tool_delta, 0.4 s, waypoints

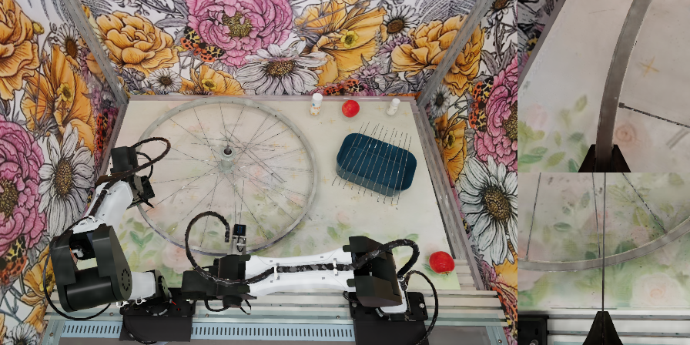R -63 813 202, -5 88 47, 99 9 -6, 1. L -373 844 414, -29 90 32, 88 12 47, 12. Camera 928, 0 86 51, 100 1 0

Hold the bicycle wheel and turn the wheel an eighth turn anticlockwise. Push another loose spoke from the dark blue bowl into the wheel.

R542496535499500500499 L500500500500500500495
